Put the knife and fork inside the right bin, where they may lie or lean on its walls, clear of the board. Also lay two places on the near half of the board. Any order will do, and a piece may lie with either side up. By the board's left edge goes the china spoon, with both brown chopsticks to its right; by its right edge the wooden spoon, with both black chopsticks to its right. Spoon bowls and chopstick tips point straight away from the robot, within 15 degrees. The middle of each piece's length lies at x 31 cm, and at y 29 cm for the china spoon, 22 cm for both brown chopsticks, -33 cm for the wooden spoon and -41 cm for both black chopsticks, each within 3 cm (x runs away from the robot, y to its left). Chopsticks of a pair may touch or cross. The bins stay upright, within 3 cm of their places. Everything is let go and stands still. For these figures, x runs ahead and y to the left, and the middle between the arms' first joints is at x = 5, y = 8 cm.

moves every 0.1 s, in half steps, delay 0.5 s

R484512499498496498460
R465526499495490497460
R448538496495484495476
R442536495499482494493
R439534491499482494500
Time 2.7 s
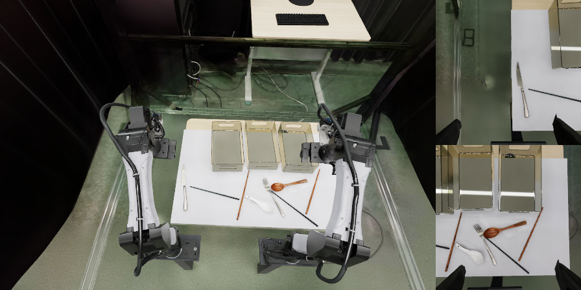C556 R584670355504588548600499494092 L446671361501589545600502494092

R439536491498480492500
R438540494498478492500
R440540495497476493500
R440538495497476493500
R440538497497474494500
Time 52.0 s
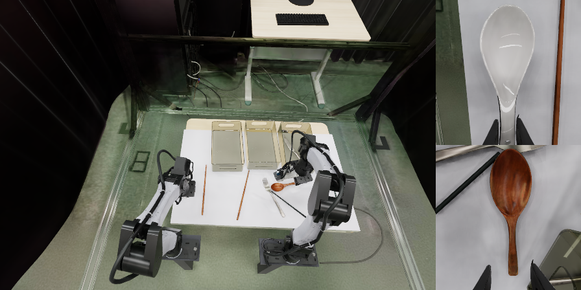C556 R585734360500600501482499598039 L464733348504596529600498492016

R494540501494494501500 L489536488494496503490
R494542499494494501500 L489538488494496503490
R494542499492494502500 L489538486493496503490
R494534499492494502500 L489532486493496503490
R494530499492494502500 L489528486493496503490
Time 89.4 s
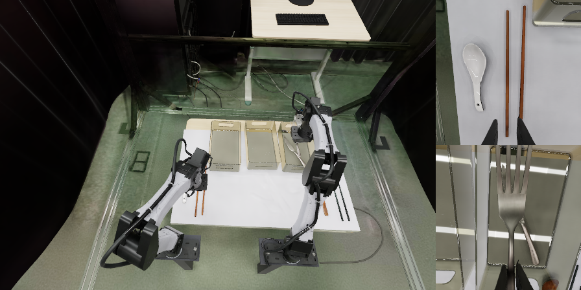C556 R591717402500598519600500500008 L476721349501596527600501494018

R506562487494504501492
R505560485492504502492
R505556485492504502492
R505552485492502502492
R505544485494502501492
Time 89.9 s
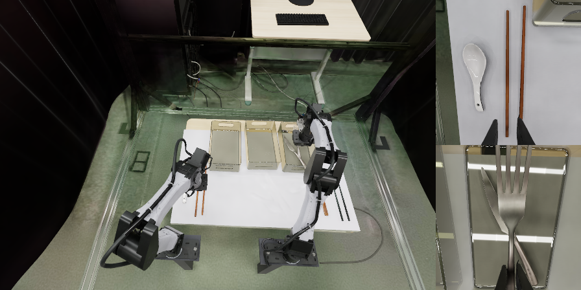C556 R596727404501598522600500496008 L476721349501596527600501494018

R505542485494502501492
R505542485494502501492
R503542485494502501492
R503544483492502502492
R503540483492502502492
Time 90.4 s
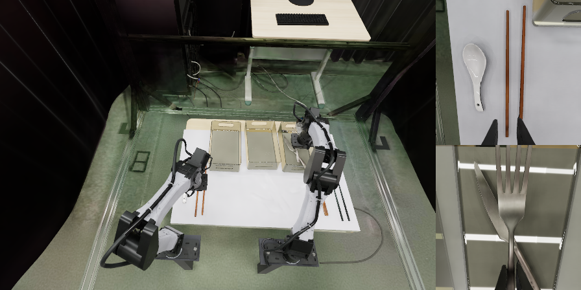C556 R596733404501598521600500495008 L476721349501596527600501494018

R503536485492502502492
R503530485494502501492
R503528485
R503528485
R503526485494502501492
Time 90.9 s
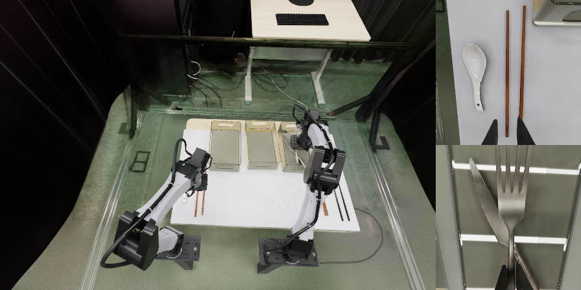C556 R596736404501598522600500495008 L476721349501596527600501494018

R504520489
R503514493
R501508496
R500504498
hold
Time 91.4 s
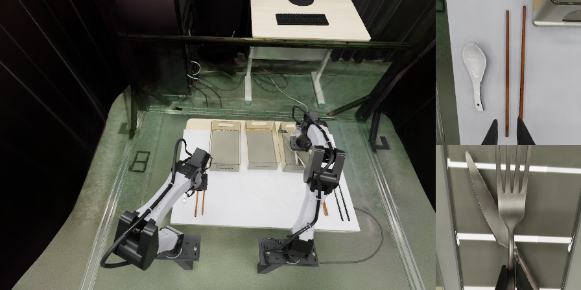C556 R596738403501598520600500495008 L476721349501596527600501494018

hold
R500500500500500500514
R500500500500500500514
R500500500500500500511
hold
